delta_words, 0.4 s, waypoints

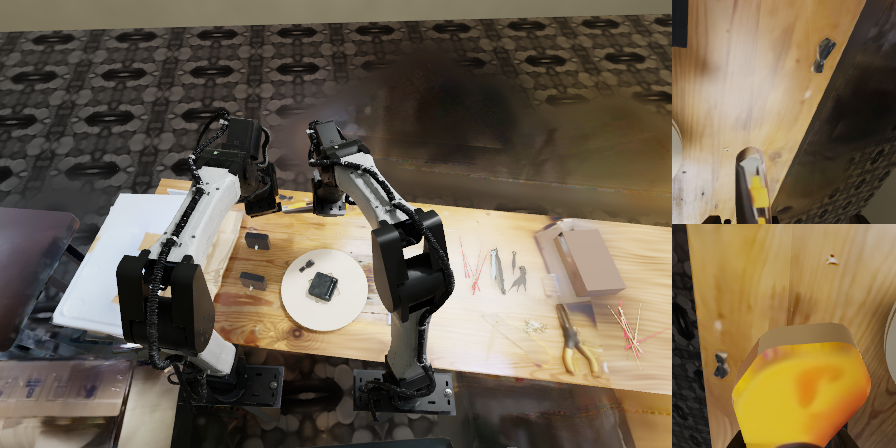R -22 750 501, -21 95 22, 7 24 -97, 36. L -130 702 493, 22 89 40, -18 -36 91, 57. Camera 881, 1 86 52, 100 -1 0

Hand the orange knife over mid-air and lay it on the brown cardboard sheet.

R close 36 L right 45 down 50 away 4 tipnear 8 cw 6 tipleft 1 open 1
